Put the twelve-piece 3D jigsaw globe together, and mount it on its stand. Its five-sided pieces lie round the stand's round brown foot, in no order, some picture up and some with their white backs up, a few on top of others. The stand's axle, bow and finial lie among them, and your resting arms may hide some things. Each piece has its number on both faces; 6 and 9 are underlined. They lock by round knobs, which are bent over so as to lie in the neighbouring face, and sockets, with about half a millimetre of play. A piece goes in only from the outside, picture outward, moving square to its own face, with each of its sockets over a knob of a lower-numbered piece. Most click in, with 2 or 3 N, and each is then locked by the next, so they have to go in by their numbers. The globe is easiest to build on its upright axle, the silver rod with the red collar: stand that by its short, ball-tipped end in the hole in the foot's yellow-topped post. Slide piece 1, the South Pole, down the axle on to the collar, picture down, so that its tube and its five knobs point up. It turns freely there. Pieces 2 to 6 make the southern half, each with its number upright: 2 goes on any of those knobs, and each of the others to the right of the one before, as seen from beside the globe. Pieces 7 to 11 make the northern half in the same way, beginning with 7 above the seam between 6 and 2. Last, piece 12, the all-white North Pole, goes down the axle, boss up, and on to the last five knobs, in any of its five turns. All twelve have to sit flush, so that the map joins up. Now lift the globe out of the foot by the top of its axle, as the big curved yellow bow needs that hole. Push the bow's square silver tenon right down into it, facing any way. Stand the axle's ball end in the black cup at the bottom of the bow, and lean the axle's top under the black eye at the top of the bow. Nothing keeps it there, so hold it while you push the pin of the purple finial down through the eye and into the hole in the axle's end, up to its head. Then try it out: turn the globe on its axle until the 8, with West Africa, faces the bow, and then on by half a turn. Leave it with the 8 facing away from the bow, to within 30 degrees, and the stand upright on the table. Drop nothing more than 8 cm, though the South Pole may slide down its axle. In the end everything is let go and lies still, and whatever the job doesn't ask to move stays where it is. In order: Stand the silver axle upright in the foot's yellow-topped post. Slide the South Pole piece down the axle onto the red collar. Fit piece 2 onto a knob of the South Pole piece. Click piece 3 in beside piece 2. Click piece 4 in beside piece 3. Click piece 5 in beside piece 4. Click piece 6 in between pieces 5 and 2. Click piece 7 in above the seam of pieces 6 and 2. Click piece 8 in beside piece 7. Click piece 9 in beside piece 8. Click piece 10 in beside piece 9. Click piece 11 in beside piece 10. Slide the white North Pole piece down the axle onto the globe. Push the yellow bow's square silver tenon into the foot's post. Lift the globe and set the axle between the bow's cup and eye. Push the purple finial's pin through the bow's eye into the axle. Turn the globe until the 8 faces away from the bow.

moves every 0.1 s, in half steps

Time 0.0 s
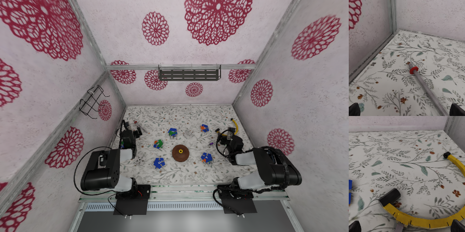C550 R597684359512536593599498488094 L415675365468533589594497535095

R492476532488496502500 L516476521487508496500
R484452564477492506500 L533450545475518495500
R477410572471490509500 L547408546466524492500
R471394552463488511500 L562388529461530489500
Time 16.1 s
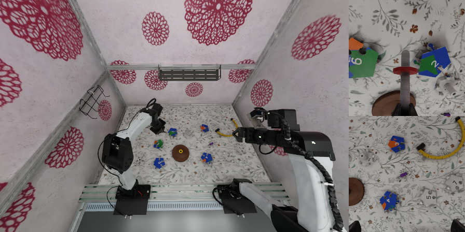C550 R584622320489582556599513500094 L477671355526596513562473573009

L568472449478496472492
L571476446474496470492
L561482454479496475492
L566486449473496475492
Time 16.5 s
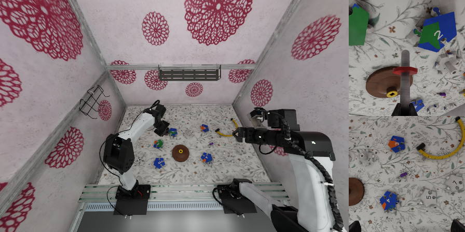C550 R584622320489582556599513500094 L488669347539592502558474577009

L569488442467494474492
L556488451471494477492
L561484444467494476492
L564478439463494474492
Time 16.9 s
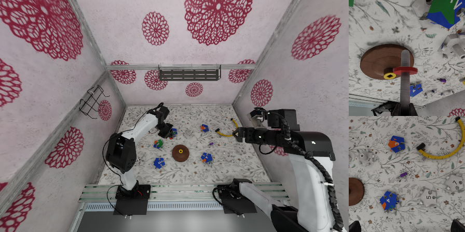C550 R584622320489582556599513500094 L496669341548587490554479581009

L551482448468496480492
L554480443464496480492
L552474443462494481492
L547472448466494482492
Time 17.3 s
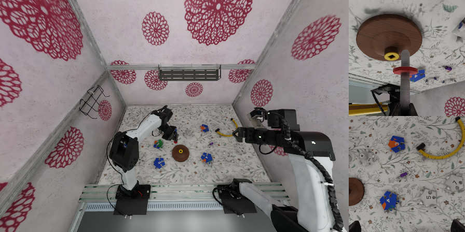C550 R584622320489582556599513500094 L503669335554581479552487584010

L543474449466494484492
L538474452469494486492
L529478460473496489492
L522484465478496492492
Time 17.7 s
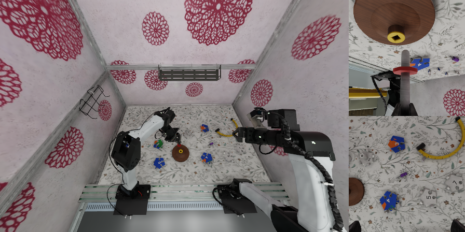C550 R584622320489582556599513500094 L509667329560574469551495586010

L517490472482496493492
L512498477487498494492
L508506480489498494492
L507514480489498496492
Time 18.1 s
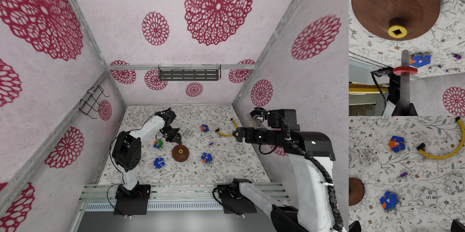C550 R584622320489582556599513500094 L510667328561572468550497587010

L505518481489498498492
L505516483491498498492
L505516485491500498492
L505510485491500498492
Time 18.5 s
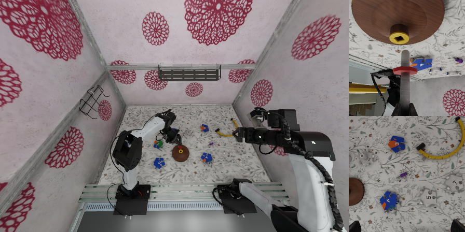C550 R584622320489582556599513500094 L510670328561572467550498587010

L505506485491500498492
L505500483493500495492
L505496481493500495492
L503496481493500497492
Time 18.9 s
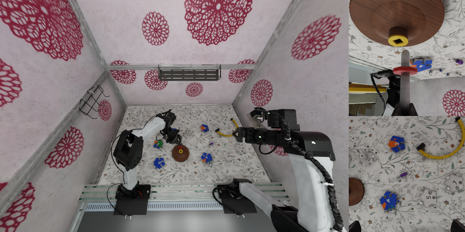C550 R584622320489582556599513500094 L510671328561572467550498587010

L503496481493500497492
L503494485495500497492
L502492489
L501490496
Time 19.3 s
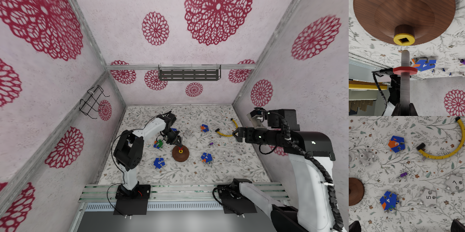C550 R584622320489582556599513500094 L511672326562570464550501587010

L500490498
L500490500
L498492500
L500492500
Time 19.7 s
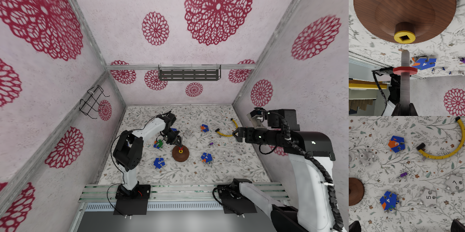C550 R584622320489582556599513500094 L511671326562570464550500587010

L500496500
hold
hold
hold
L500508500
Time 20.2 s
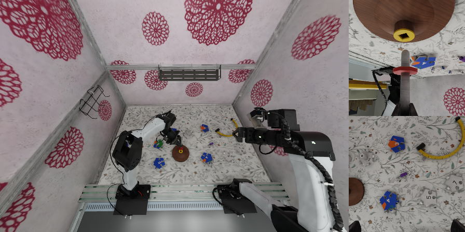C550 R584622320489582556599513500094 L511671326562570465550499587010

L502514498500500502492
L502518498501500504492
L502516498
L502516500
